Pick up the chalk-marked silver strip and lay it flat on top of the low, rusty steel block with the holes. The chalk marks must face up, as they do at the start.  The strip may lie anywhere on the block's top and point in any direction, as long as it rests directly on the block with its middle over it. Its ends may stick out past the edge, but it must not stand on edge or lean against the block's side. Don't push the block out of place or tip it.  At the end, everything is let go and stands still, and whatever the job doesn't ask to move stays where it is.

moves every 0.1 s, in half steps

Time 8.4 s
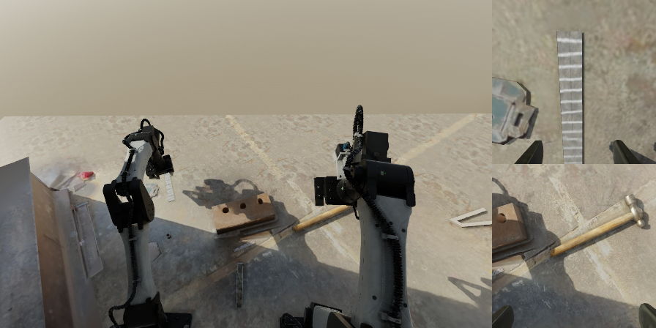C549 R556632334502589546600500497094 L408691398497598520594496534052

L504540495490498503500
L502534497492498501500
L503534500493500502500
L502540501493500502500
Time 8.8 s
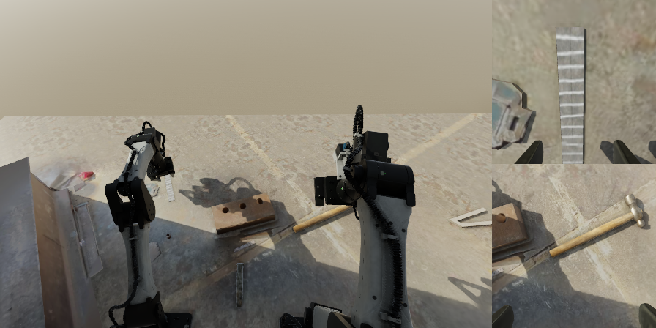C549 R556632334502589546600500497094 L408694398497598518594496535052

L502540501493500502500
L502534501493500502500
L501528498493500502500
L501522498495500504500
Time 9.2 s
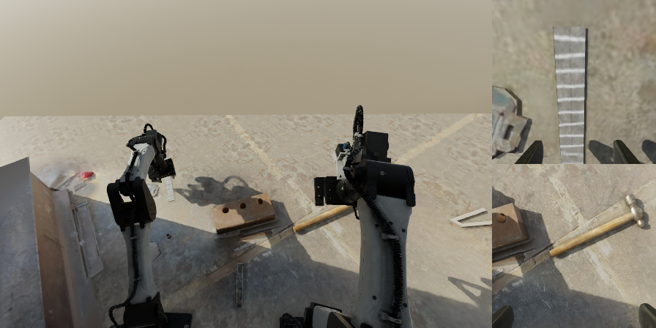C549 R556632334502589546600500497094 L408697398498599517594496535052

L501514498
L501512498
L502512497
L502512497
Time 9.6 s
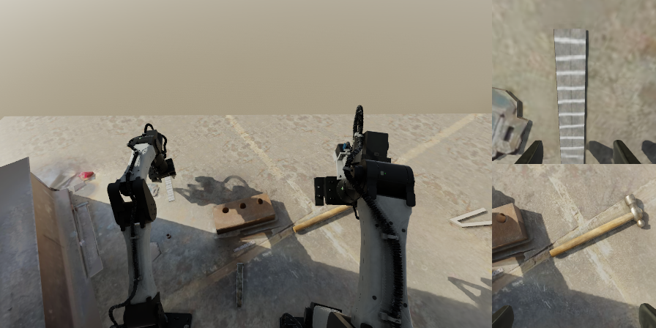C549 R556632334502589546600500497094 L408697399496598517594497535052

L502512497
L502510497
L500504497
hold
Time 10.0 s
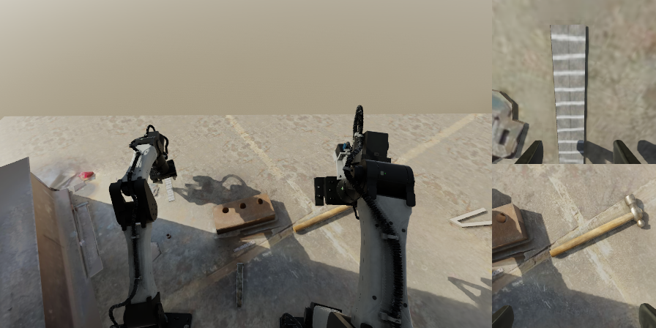C549 R556632334502589546600500497094 L408699399496599516594498535052

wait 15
L495510494497500498500
L490518490492500497500
L490526487491500495500
L493526487491500495500
L493532482490500497500
L494532485491500495500
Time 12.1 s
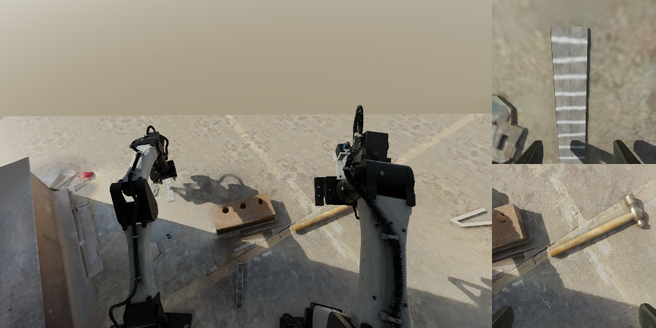C549 R556632334502589546600500497094 L408700399496599515594498535052

L495536486491502495500
L497542485490502497500
L495546486491502495500
L495544486491502495500
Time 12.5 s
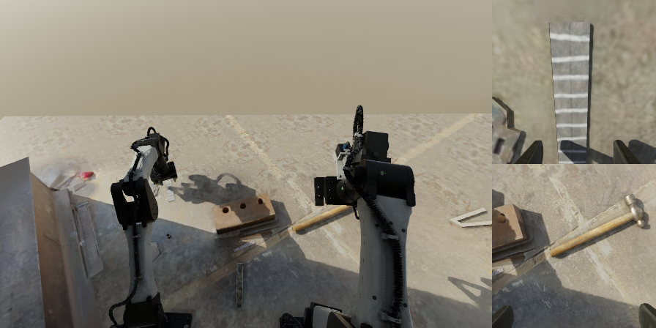C549 R556632334502589546600500497094 L408702398496599514594499535052

L495538486491502495500
L495534486492502497500
L497530488492502497500
L496526489494502498500
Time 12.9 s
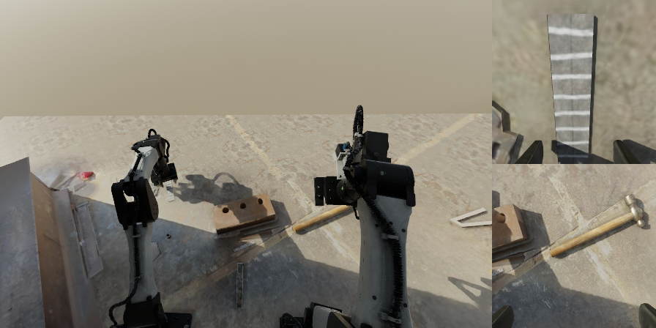C549 R556632334502589546600500497094 L408704398496599512594499535052

L495524491495502496500
L496524492495502496500
L496518495
L500512497
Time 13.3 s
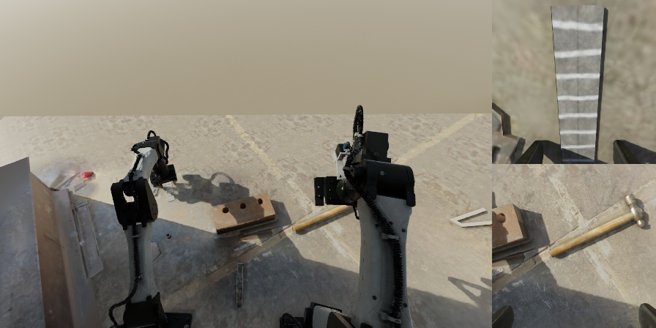C549 R556632334502589546600500497094 L407705397497599511594499535052

L500512497
L500512497498500499465
L500512497498500499465
L502512497498500499482
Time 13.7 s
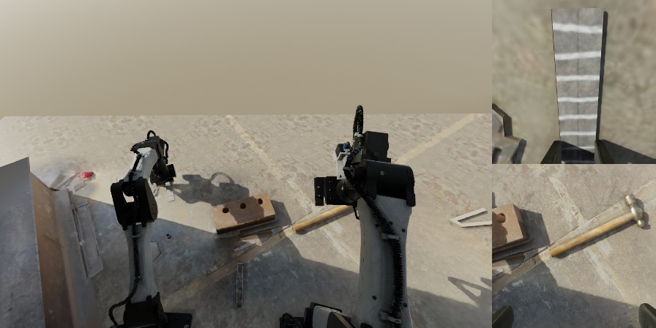C549 R556632334502589546600500497094 L407705397497599511594499535024

L502512497497500500493
L501512496497500500493
L501512496497500500493
L502512497
L502512497
L502512497
L502512497
L500500500500500500490
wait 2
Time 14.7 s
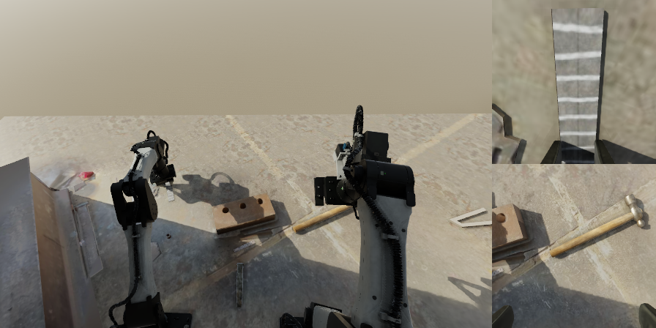C549 R556632334502589546600500497094 L407705397497599511594499535024

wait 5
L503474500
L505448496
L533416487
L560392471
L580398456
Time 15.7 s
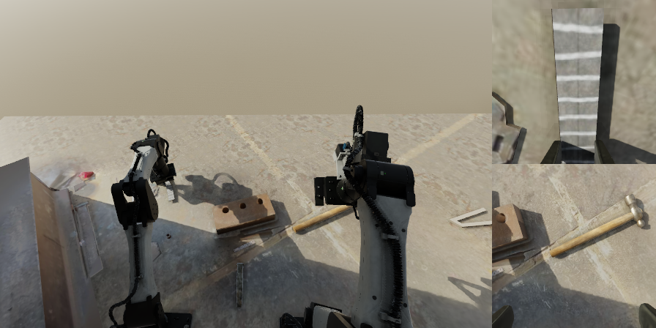C549 R556632334502589546600500497094 L409702395497600509594499535024

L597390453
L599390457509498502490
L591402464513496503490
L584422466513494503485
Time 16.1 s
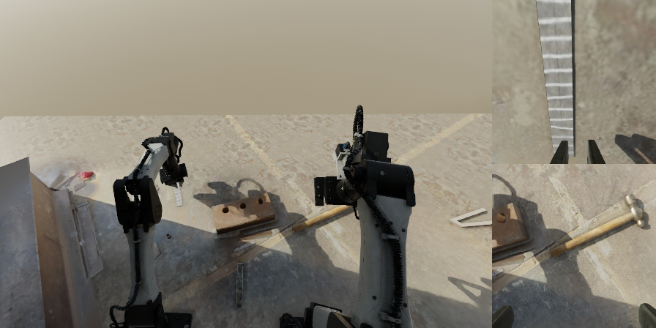C549 R556632334502589546600500497094 L425694387498600506595500532009

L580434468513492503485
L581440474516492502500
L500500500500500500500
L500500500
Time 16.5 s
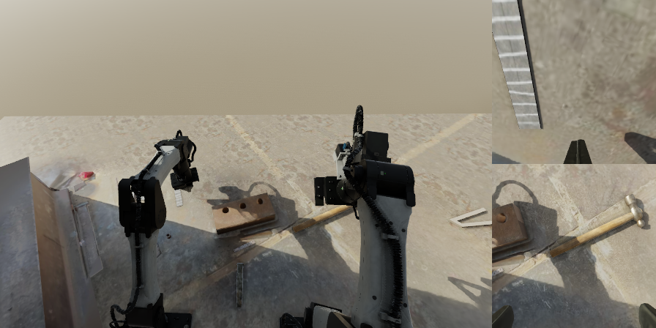C549 R556632334502589546600500497094 L435694382499600504595500532000

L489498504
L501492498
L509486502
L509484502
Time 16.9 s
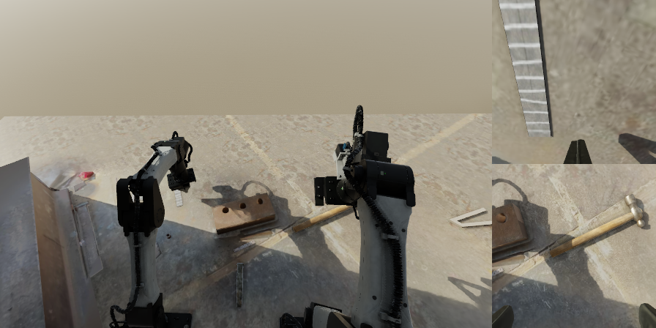C549 R556632334502589546600500497094 L432696382499600503594500533000

L509484502
L485484516503502500540
L465484529504502498540
L451484538504502498537
L457492520498500499513
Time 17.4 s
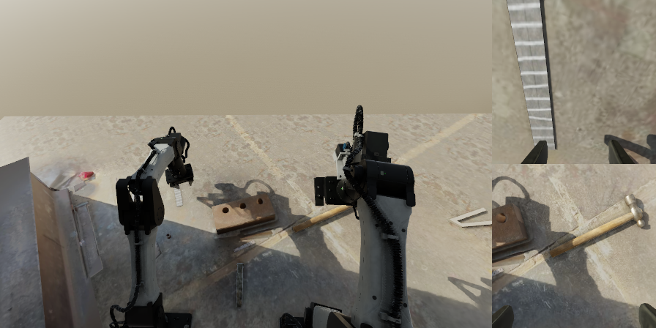C549 R556632334502589546600500497094 L428694388499600509595499532048

L461504505494500498506
L472510496491502498500
L476510502494504498500
L478508503
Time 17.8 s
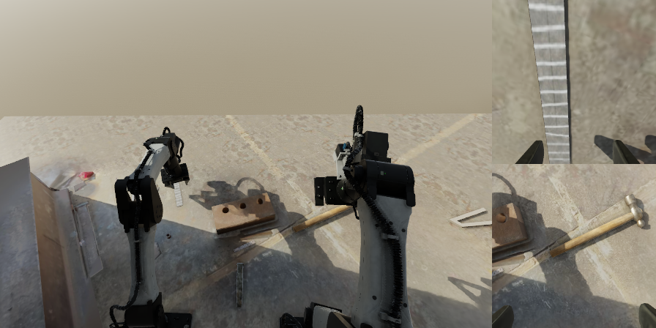C549 R556632334502589546600500497094 L424696390498600507595499532051

L479504501
L480502503
L484502501
L484502501
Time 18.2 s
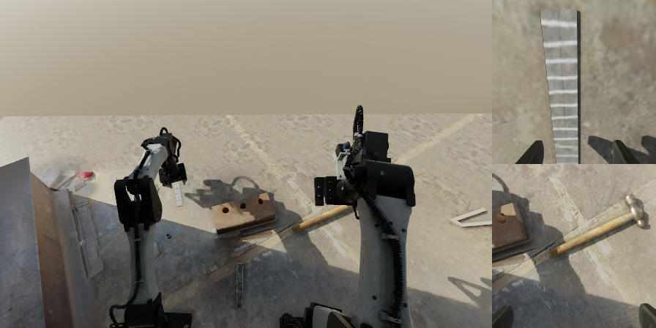C549 R556632334502589546600500497094 L421698391498600508595499532051

L486504499
L490500497
L492498494
L496496492
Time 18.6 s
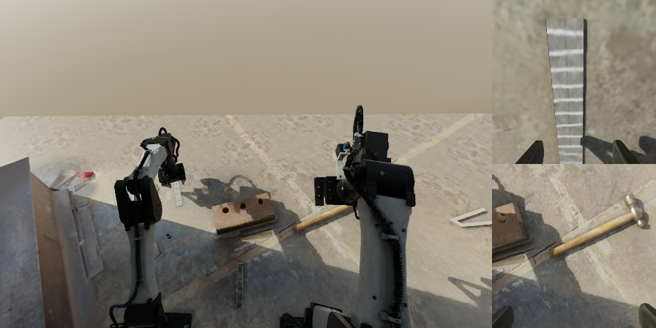C549 R556632334502589546600500497094 L419698392498600508595499531051

L496496492
L497496490
L497496490
L498496493
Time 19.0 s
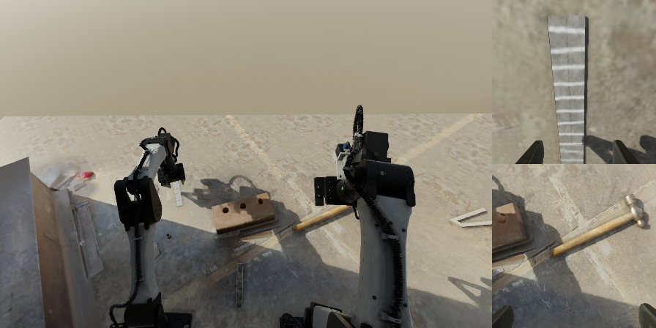C549 R556632334502589546600500497094 L419698392499600507595499531051

L499498494
hold
L502502497
hold
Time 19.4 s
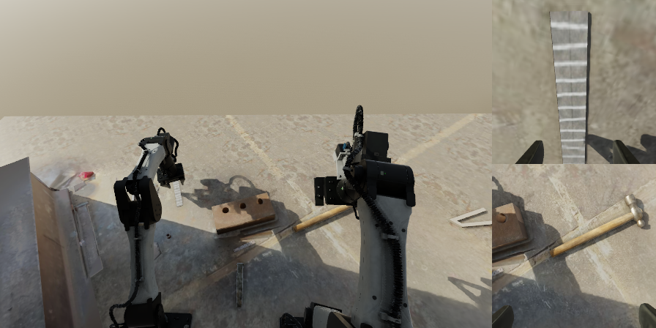C549 R556632334502589546600500497094 L419698391500600506595499532051

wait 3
L498510503
L496518502
L495520504498500499500
L495524504
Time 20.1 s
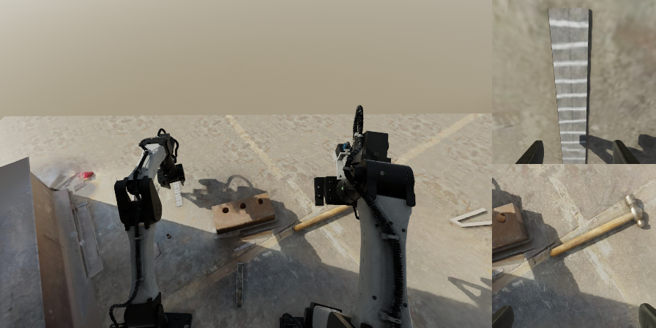C549 R556632334502589546600500497094 L419699391500600504595499531051

L496526505
L498522506
L498520509503500500500
L497524508
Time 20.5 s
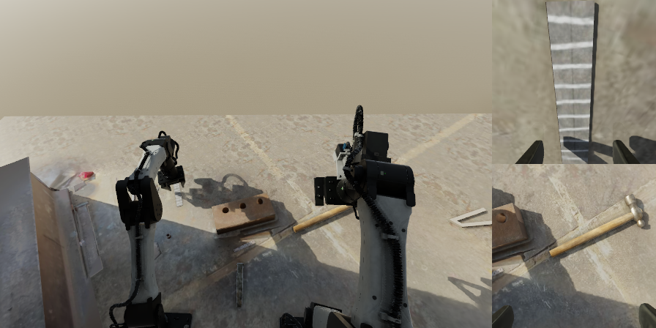C549 R556632334502589546600500497094 L419702390500600503595499532051

L497520508
L497518508
L497514508
L497514508
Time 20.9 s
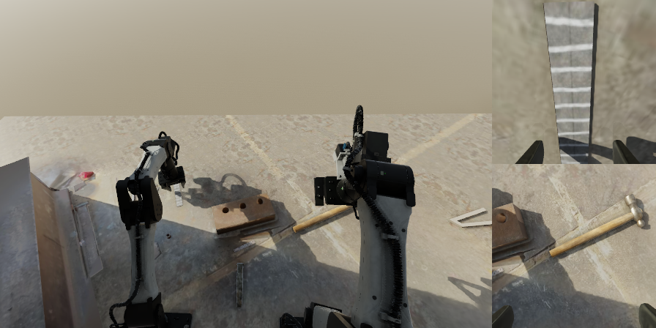C549 R556632334502589546600500497094 L419702391500600503595499531051

L498514506
L498514506
L498510506
L498504506
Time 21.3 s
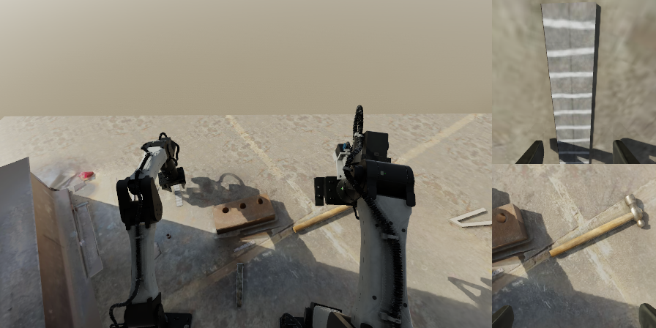C549 R556632334502589546600500497094 L419704391500600503595499531051

L499502504
hold
hold
hold
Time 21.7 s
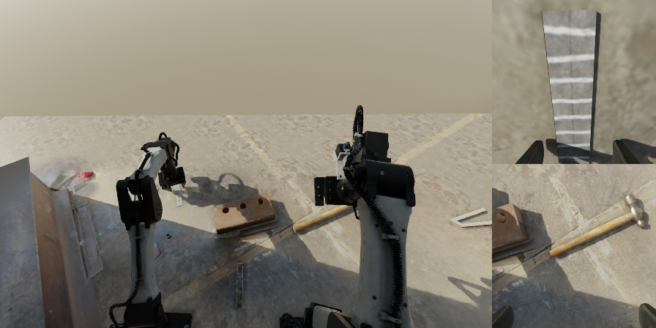C549 R556632334502589546600500497094 L418704391500600504595498532051

hold
L501502498497500500500
L501506498
L501510498494500501500
L500508500
L500510500
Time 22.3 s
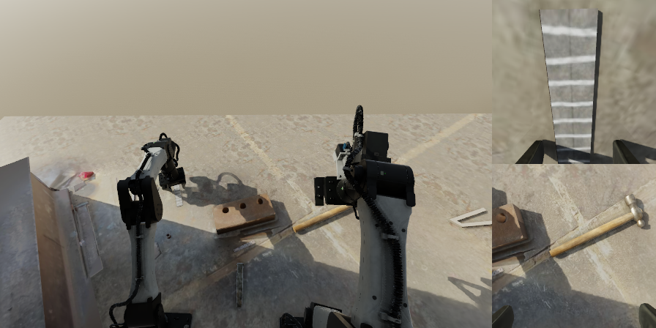C549 R556632334502589546600500497094 L418705391500600503595499532051

L500500500500500500500
hold
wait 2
L500500500500500500466
L500502500500500500466
